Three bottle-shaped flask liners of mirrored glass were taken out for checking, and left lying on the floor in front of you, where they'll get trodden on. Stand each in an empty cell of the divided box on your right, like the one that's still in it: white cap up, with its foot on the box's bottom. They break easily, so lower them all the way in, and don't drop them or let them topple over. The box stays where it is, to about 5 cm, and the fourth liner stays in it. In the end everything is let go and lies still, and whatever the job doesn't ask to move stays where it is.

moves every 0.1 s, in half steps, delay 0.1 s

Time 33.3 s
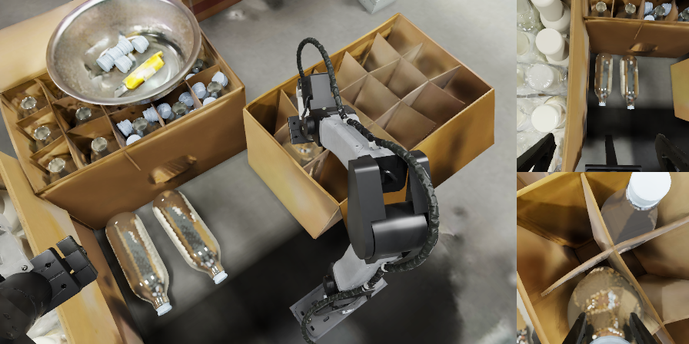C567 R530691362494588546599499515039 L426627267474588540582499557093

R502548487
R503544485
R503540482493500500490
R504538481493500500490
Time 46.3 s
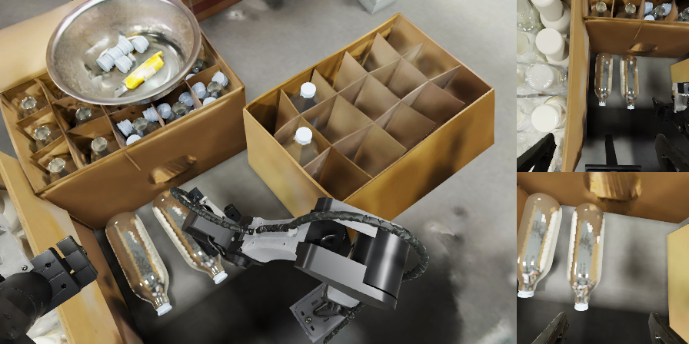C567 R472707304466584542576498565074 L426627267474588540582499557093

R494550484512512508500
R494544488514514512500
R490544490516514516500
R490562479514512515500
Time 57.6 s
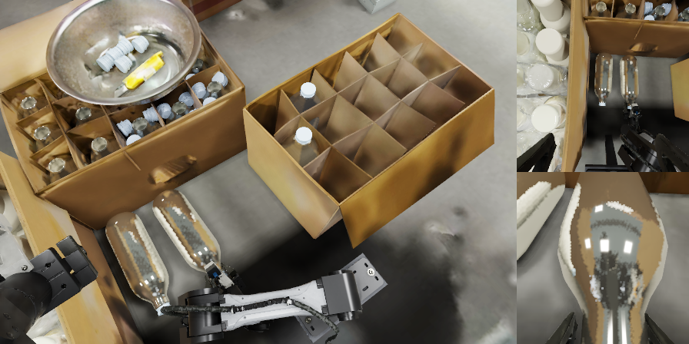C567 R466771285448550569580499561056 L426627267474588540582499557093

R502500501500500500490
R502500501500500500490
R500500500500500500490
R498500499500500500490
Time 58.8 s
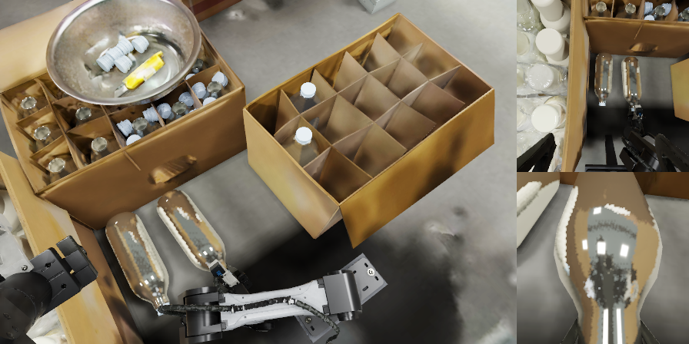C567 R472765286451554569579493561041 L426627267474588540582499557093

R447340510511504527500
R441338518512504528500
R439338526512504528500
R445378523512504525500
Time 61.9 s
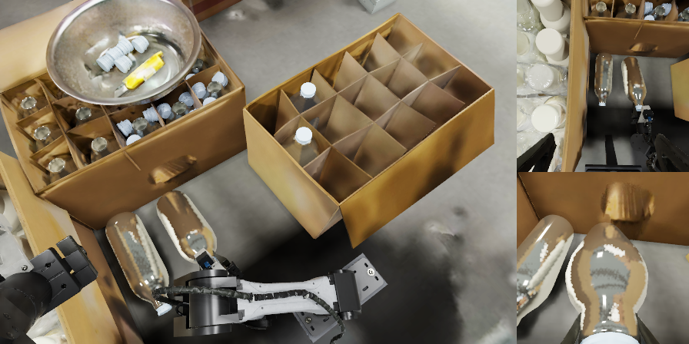C567 R465735289447546572579495561041 L426627267474588540582499557093

R487486501500502510500
R487486501500502510500
R487486501500502510500
R490488500499502509500
R491490499500502507500
R493492500
R494494498
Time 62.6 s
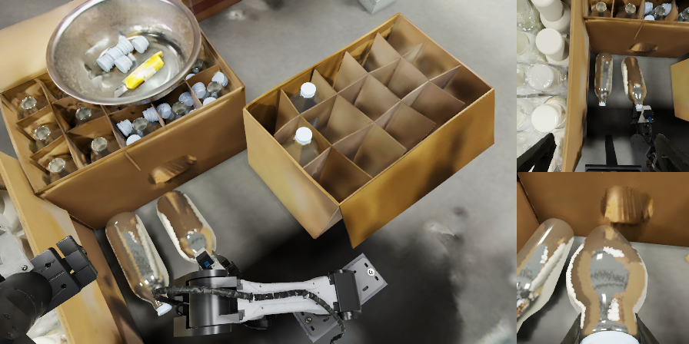C567 R465734290447544572580496560041 L426627267474588540582499557093

R496494499
R496496499
R496496499
R496496499
R497496498
R497496498
R497498498
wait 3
R488464511502500504500
R477428526504500505500
R463402540505498506500
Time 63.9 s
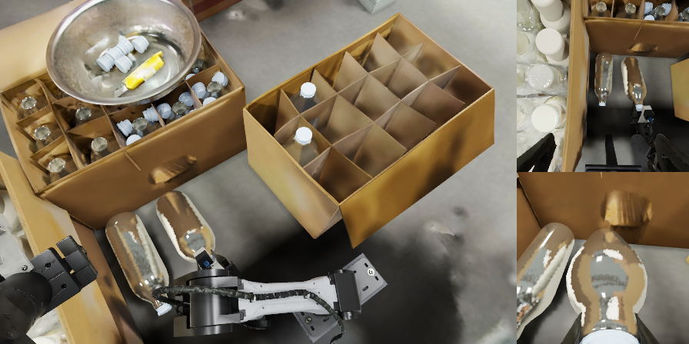C567 R463731290446542573580498560041 L426627267474588540582499557093

R460400550507496505500
R462422554505494493500
R461440553501490484500
R463446550488486475500
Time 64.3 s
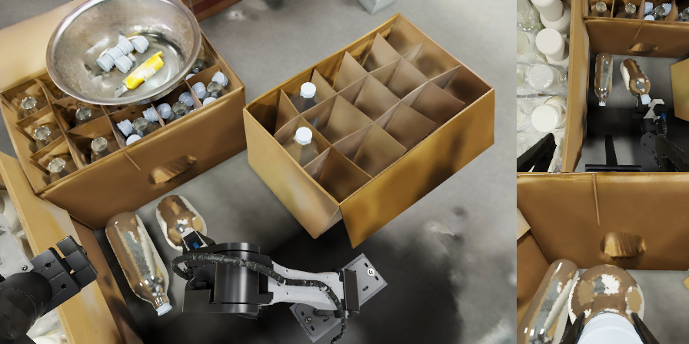C567 R457712300446534577582504556041 L426627267474588540582499557093

R465448547477482467500
R479444544464476461500
R490446542458472456500
R513446538453468453500
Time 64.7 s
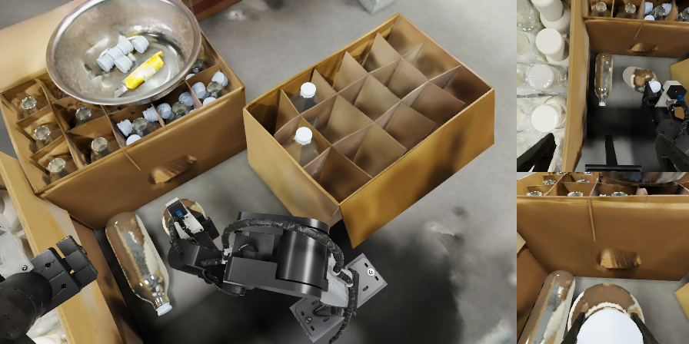C567 R453698311448545573582501557041 L426627267474588540582499557093

R528444537453466453500
R548438533451464454500
R561436525450462456500
R577438515450460456500
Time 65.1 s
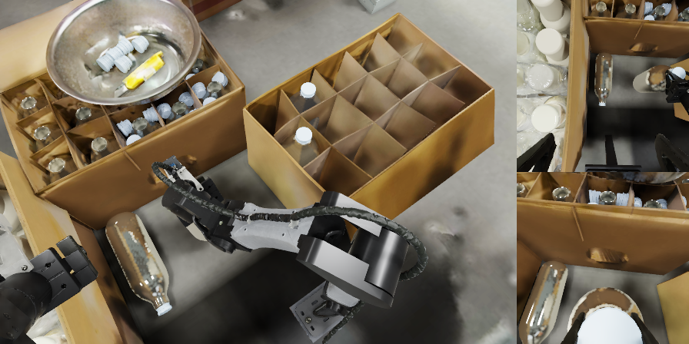C567 R459684323454565561579498561041 L426627267474588540582499557093

R586438506451458459500
R561464482458462469500
R530490460468466480500
R505510447472470491500
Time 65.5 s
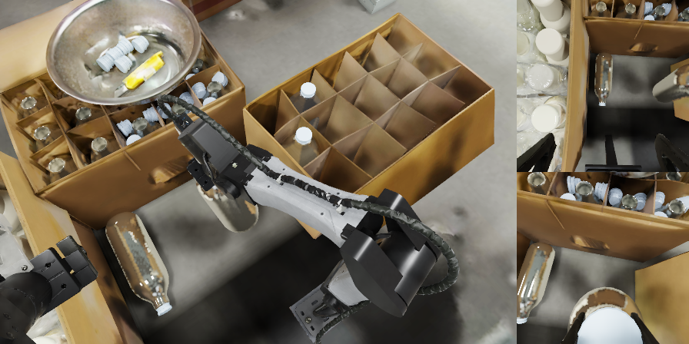C567 R472672333463579549574493567041 L426627267474588540582499557093

R492512445473474496500
R486502456479480502500
R487498466483484503500
R486496471486484503500
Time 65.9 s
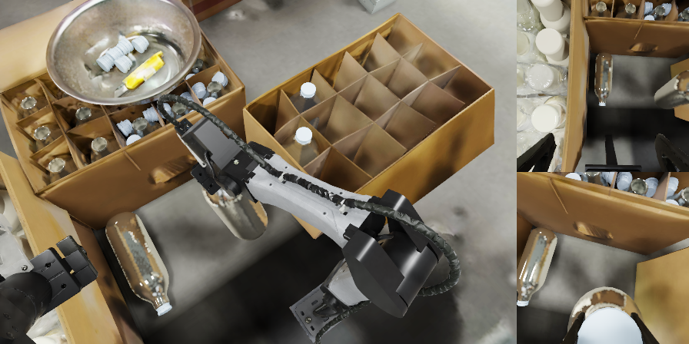C567 R473674330464583543570494571041 L426627267474588540582499557093

R486494471486484503500
R486494471486486503500
R486494471485486504500
R486496471485486504500
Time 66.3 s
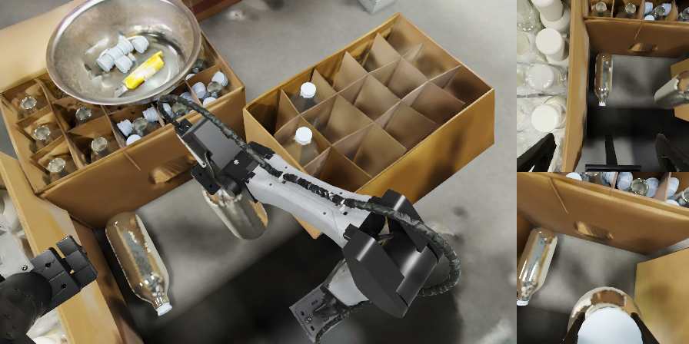C567 R473674330464583542570494571041 L426627267474588540582499557093

R486494471485486504500
R486494471486486503500
R486494471486486503500
R486496471486486503500
R486494471486486503500
R486494471486486503500
R488494472486486503500
R488494472486486503500
R488494472486486503500
R488494472486486503500
R488494472486486503500
R487494474486488503500
R488494479488490504500
R490498483491492503500
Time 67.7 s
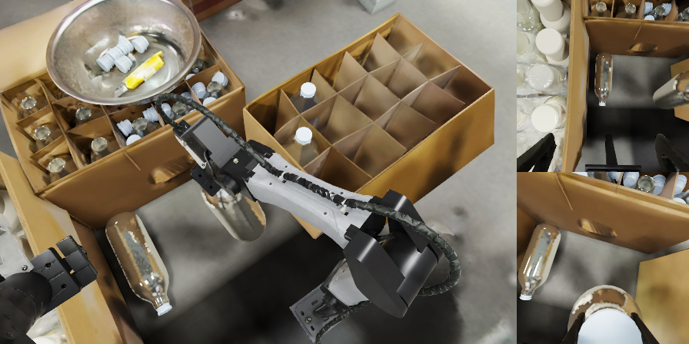C567 R472674328463584539568496573041 L426627267474588540582499557093

R494502488493494503500
R495502489494496501500
R495502489494496501500
R497502491493498503500
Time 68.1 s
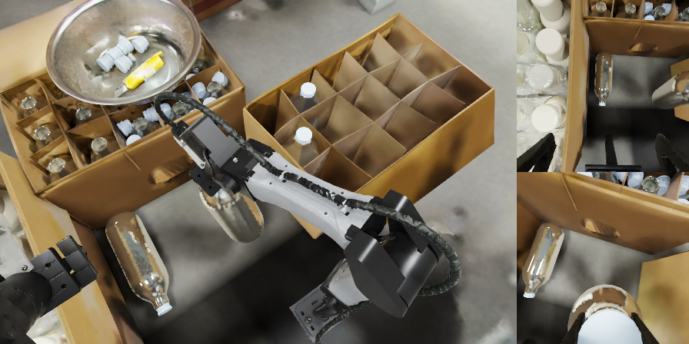C567 R472673328462585537567497574041 L426627267474588540582499557093

R496502492493498503500
R494502491495498504500
R494500491495498504500
R494500491495498504500
R494502491495498504500
R494500491495498504500
R494500491495498504500
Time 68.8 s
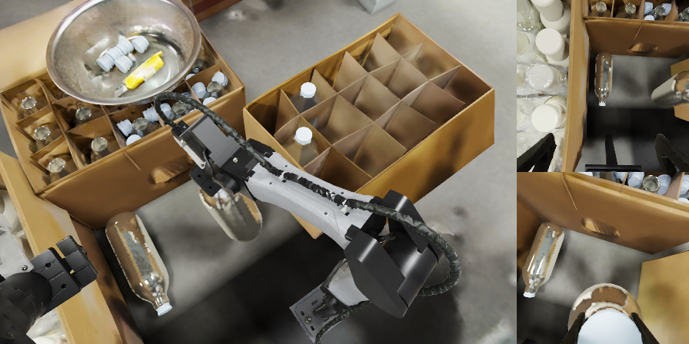C567 R472674328462585537567497574041 L426627267474588540582499557093

R496500492495498504500
R496500492495498504500
R494502491496498502500
R494502491495498504500
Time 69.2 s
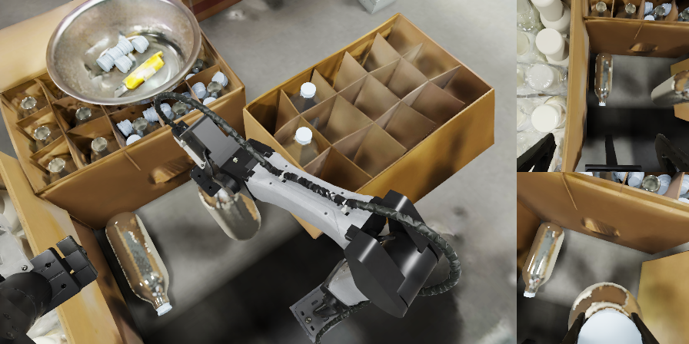C567 R472674327462585537567497574041 L426627267474588540582499557093

R496500492495498504500
R496500492495498504500
R496500492496498502500
R496500492495498504500
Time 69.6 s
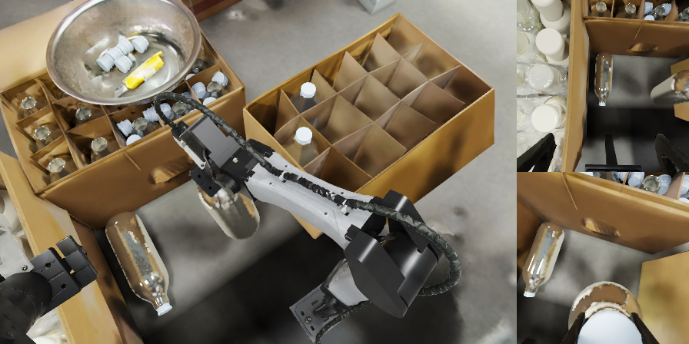C567 R472674327462585537567497574041 L426627267474588540582499557093

R496500492495498504500
R496500492495498504500
R506458499500502507490
R518414505505504511490
R527372514510508514490
R531348522513510516490
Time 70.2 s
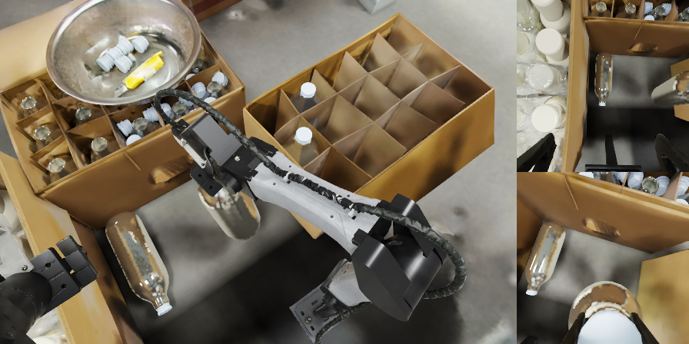C567 R473668327461584537567498574041 L426627267474588540582499557093

R533348526515512517490
R537362521513512514490
R540376516508512510490
R543380515506512509490
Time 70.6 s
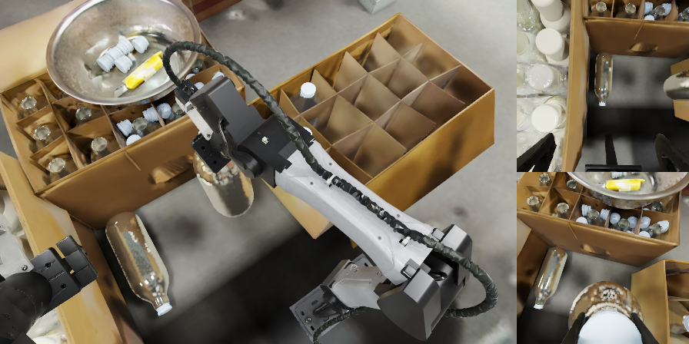C567 R477643331455576548571498570041 L426627267474588540582499557093

R544376521508514510490
R543372522511514512490
R549376531508518510490
R558388540503522507490
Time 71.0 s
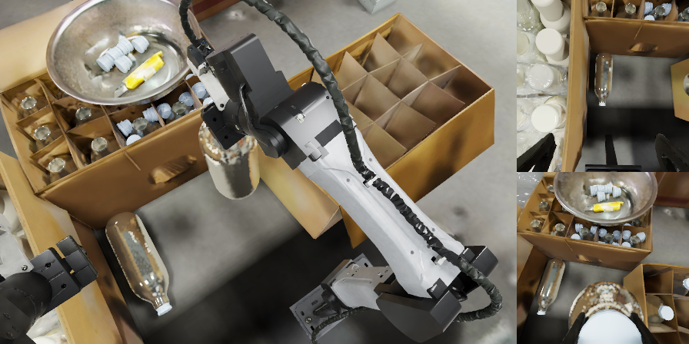C567 R485621333455570555576498564041 L426627267474588540582499557093

R562424551499524502490
R564458552496526499490
R562482548492524497490
R564494552493526500490
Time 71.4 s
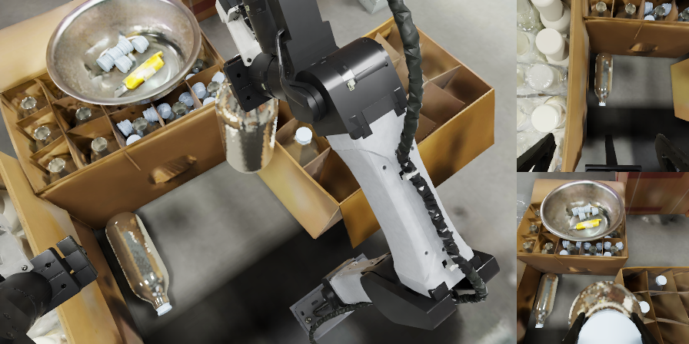C567 R496605339462567563585498553041 L426627267474588540582499557093

R567496558497526501490
R568494564501528503490
R540494552502518504490
R539496556504518505490
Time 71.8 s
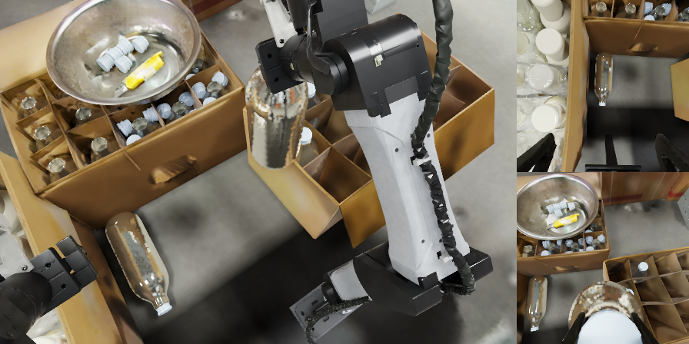C567 R509604345473571565592498540041 L426627267474588540582499557093

R545500561505520506490
R563500571505526506490
R544500562507520505490
R545498565508520503490
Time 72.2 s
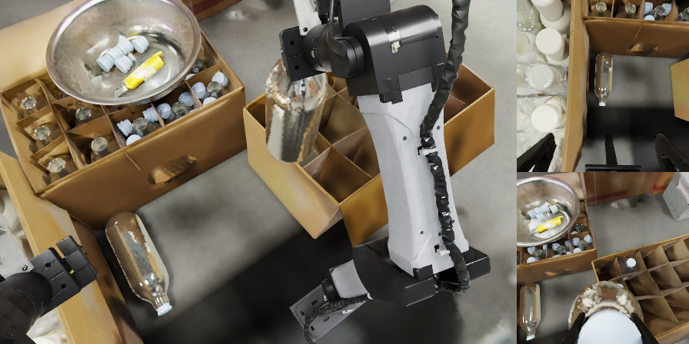C567 R518604349481571567596498529041 L426627267474588540582499557093

R550496569509520504490
R561494577510524507490
R550492569511518505490
R549492570512518504490
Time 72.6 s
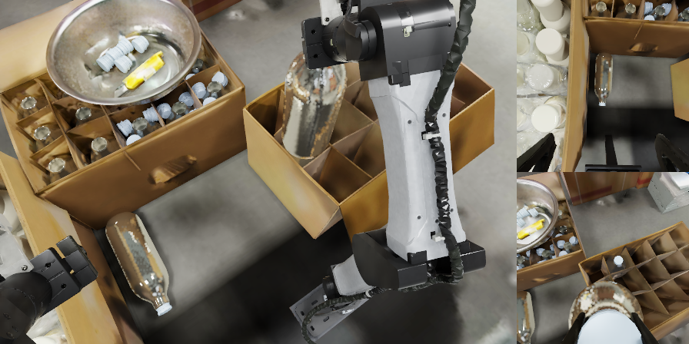C567 R526606353487573568598498520041 L426627267474588540582499557093

R552490573514518505490
R566490580514522505490
R552490573514518505490
R554490574514516505490
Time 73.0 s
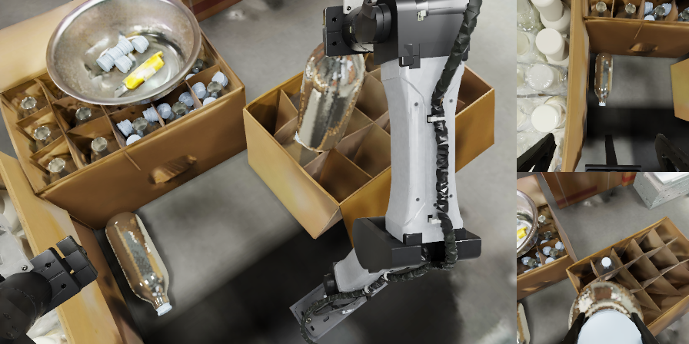C567 R537607360496573568600498508041 L426627267474588540582499557093

R556490573515516503490
R562490575514518505490
R555492568513516502490
R540504565510512502490
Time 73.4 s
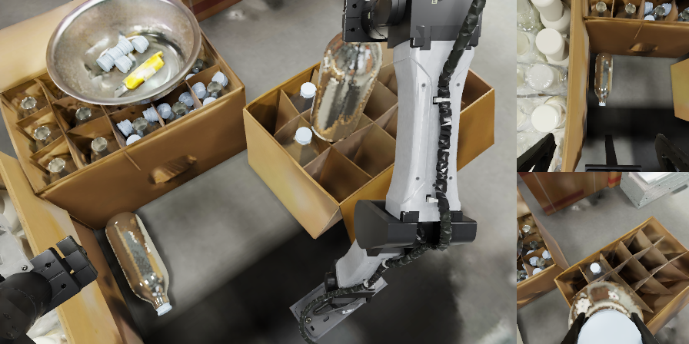C567 R546607366502572569600498499041 L426627267474588540582499557093

R526514557508508503490
R523518555508506503490
R522518556509506504490
R520520555509504504490
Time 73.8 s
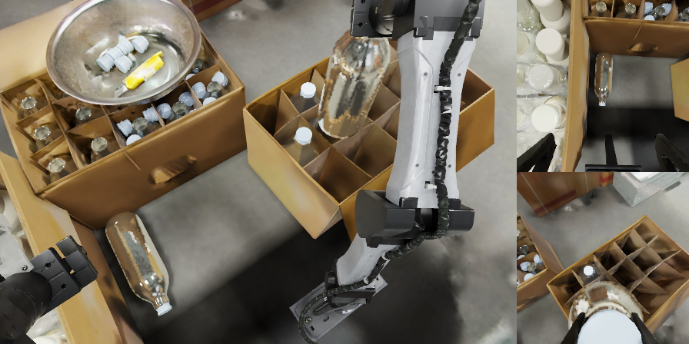C567 R550609369505573569600497495041 L426627267474588540582499557093

R518520554508504503490
R515518552508504503490
R515516552508504503490
R516518550508504503490
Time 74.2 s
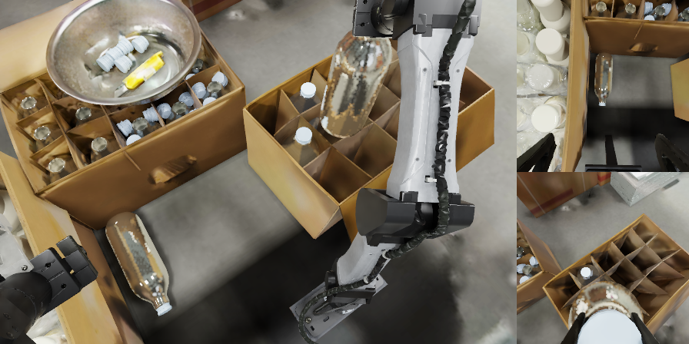C567 R552611371506573568600497494041 L426627267474588540582499557093

R517518549508504503490
R515516545508504503490
R510512541508502503490
R510508538508502503490
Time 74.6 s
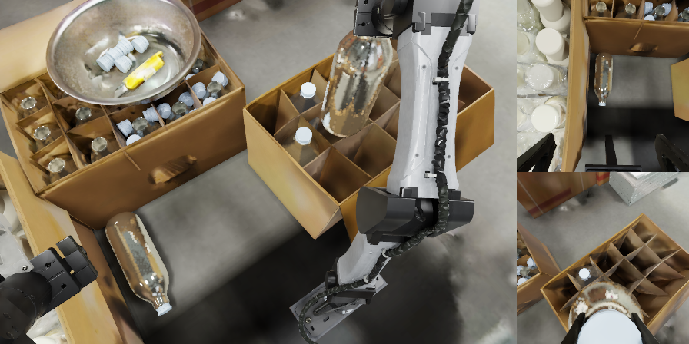C567 R553613373507573568600497493041 L426627267474588540582499557093

R510508538508502503490
R508508537508502503490
R508508537508502503490
R508508537508502503490
R508508537508502503490
R508508537508502503490
R508506535508502503490
R505500528508500503490
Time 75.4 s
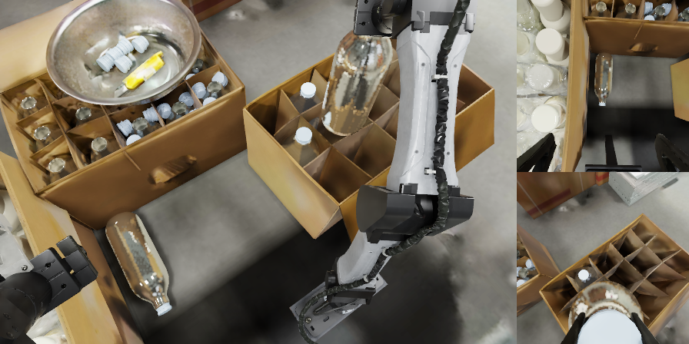C567 R553614375507573568600498493041 L426627267474588540582499557093

R500492517508500503490
R499486509509500501490
R498488506506500502490
R497488505506500502490
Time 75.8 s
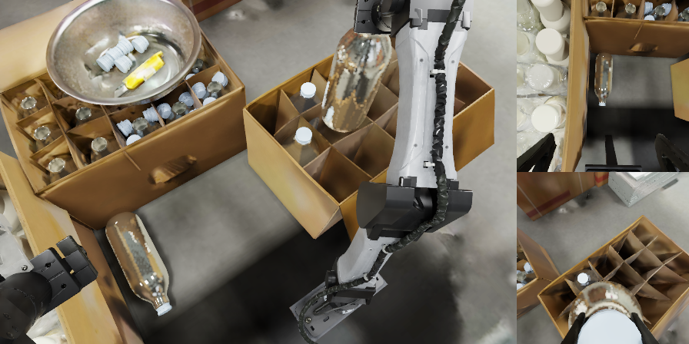C567 R554616377507573568600498492041 L426627267474588540582499557093

R498486503506500502490
R498486503506500502490
R498486503506500502490
R498486503506500502490
R498486503506500502490
R498486503506500502490
R499488502
R499488502
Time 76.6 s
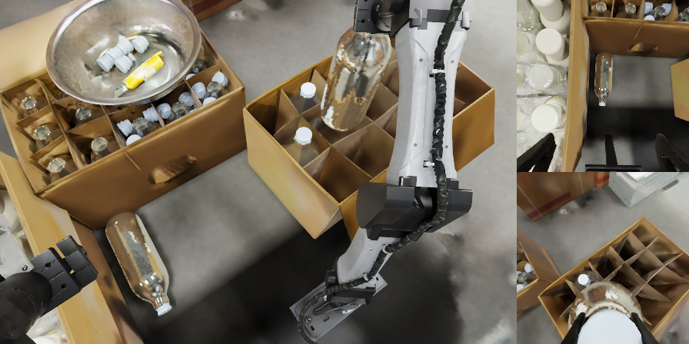C567 R554616377506572569600499492041 L426627267474588540582499557093

R498490499
R499492497
R499492497
R499492497
R499492497
R499492497
R499492497
R499492497
R499492497
R499492497
R499492497
R501510498
R501528498
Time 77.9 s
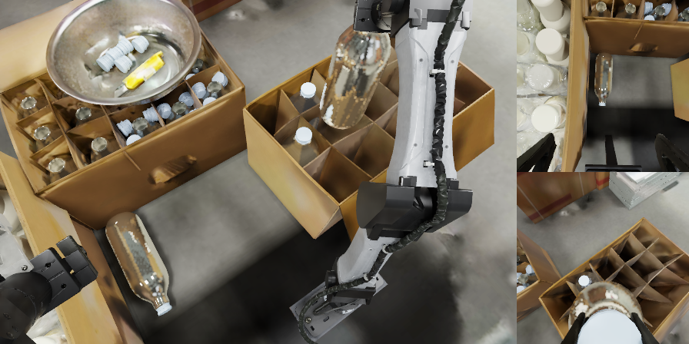C567 R554615378506571570600499492041 L426627267474588540582499557093

R501544498
R500544493
R501534496508500498490
R501524498513500499490
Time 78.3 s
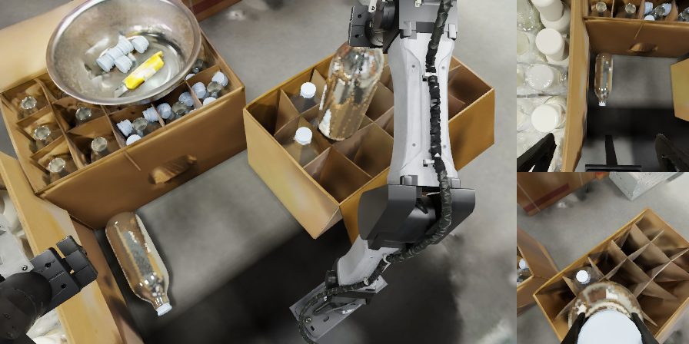C567 R554626378506574567600499492041 L426627267474588540582499557093

R499536497511500498490
R499552497508500498490
R499548497507500500490
R500552500507500500490
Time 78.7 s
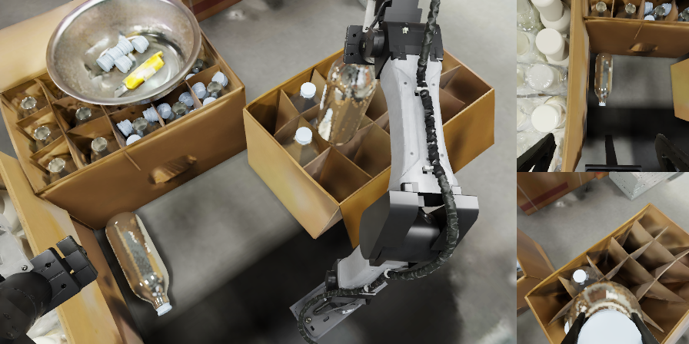C567 R554636377506573568600499492041 L426627267474588540582499557093

R499556497508500498490
R499562494508500498490
R499536497508500498490
R499538497506500499490
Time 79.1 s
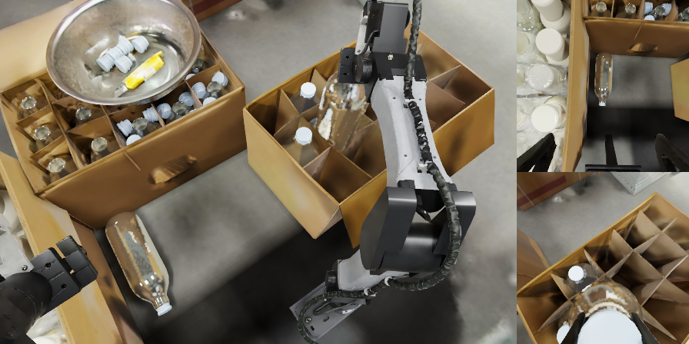C567 R554649377506573569600499492041 L426627267474588540582499557093

R499546497506500499490
R499564497506500499490
R499544497
R500544500506500499490
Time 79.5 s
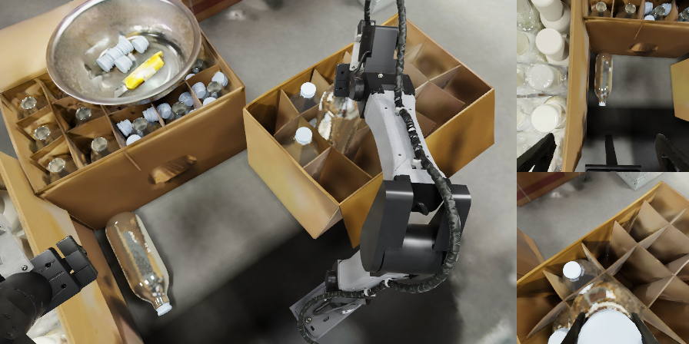C567 R554659376506572569600499492041 L426627267474588540582499557093

R500554500
R500576500
R500558500
R501560503
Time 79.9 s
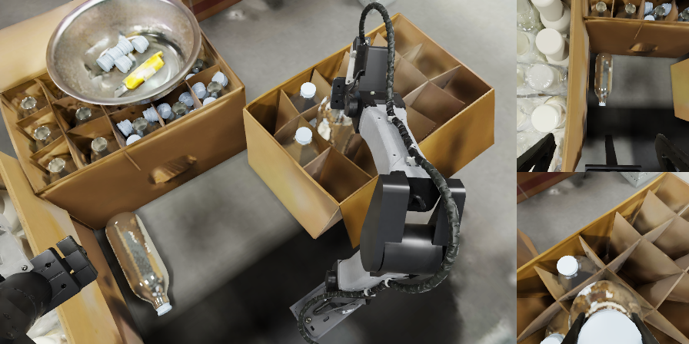C567 R554668375506571570600499492041 L426627267474588540582499557093

R501572506
R501592503
R501576503
R502576501
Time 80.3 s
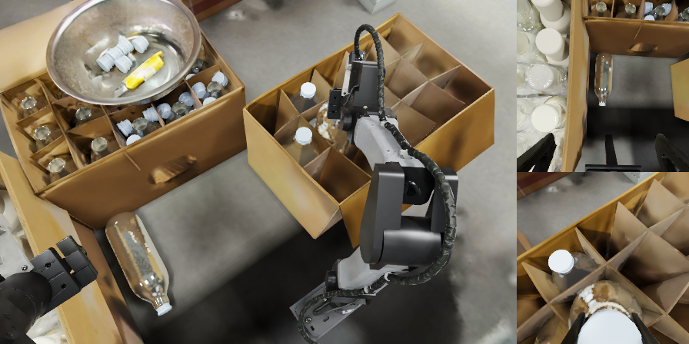C567 R554678375506571570600499492041 L426627267474588540582499557093

R501570506
R501580503
R500570500
R501560498
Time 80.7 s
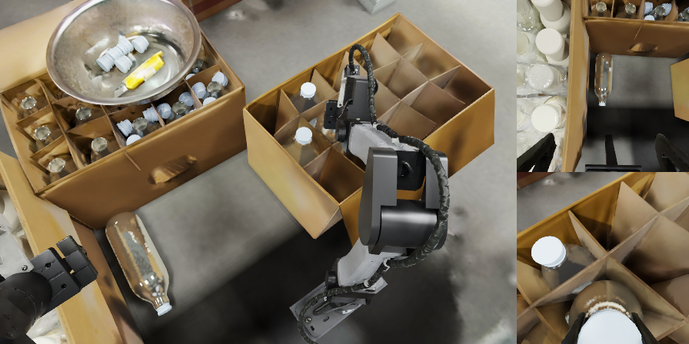C567 R554689375506571570600499492041 L426627267474588540582499557093

R500546500
R502544501
R501538498
R499536497
